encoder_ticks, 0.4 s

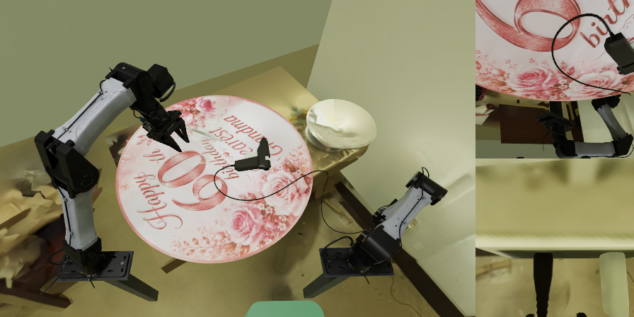R joints -50 178 68 57 9 9, 242 -729 -58, 27 -56 -78, -89 -46 2, 28. L joints -30 117 123 -93 32 -87, 292 128 479, -22 -48 -85, 84 -53 9, 36. Camera -198 -29 1120, 56 -1 -83, -2 -100 0
1479,4070,2825,2698,2151,2151,28,1704,3376,3449,990,2412,1053,36

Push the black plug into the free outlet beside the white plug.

1518,3956,2586,2862,2176,2184,28,1702,3376,3450,983,2411,1052,36
